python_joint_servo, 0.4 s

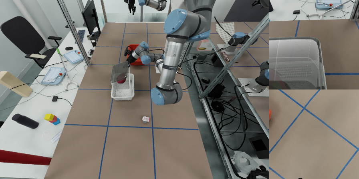R joints 84 -88 128 -119 134 -25, 442 -609 372, 5 1 -100, 57 -82 2, 69. L joints -27 -106 -121 -96 -69 -71, 489 255 210, 64 6 -76, 2 -100 -6, 3. Camera 337 1120 1022, 3 -58 -81, -100 -3 -2
right.servo_j([1.472, -1.533, 2.227, -2.083, 2.342, -0.437])
right.gripper.move(0.069)
left.servo_j([-0.470, -1.856, -2.112, -1.674, -1.207, -1.237])
left.gripper.move(0.003)

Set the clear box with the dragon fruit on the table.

right.servo_j([1.428, -1.525, 2.265, -2.088, 2.340, -0.451])
right.gripper.move(0.070)
left.servo_j([-0.474, -1.949, -2.059, -1.635, -1.210, -1.236])
left.gripper.move(0.000)
